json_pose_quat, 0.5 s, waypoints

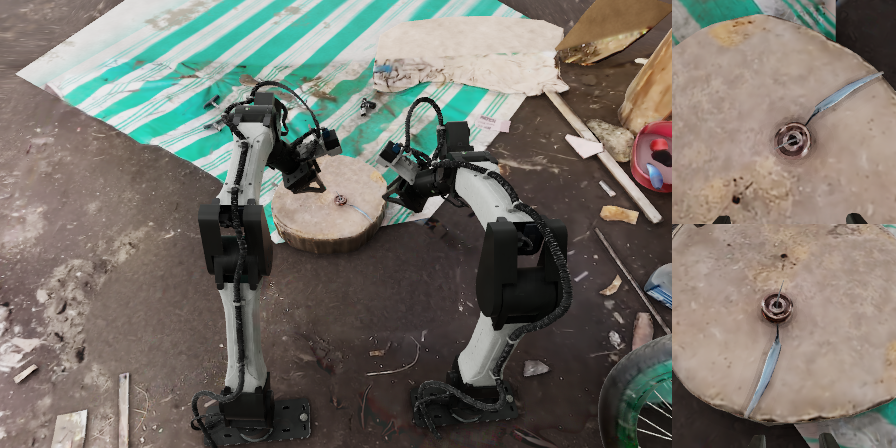R 420 -107 157, 37 63 -68, 85 -52 -2, 25. L 470 49 162, 8 -60 -79, -99 -14 0, 52. Camera -128 44 878, 55 -3 -83, -8 -100 -2
{"right": {"position": [0.420, -0.107, 0.157], "rotation": [0.202, -0.801, -0.445, -0.346], "gripper": 0.025}, "left": {"position": [0.470, 0.049, 0.162], "rotation": [0.211, 0.715, -0.621, 0.242], "gripper": 0.052}}

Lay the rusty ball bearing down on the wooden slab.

{"done": true}
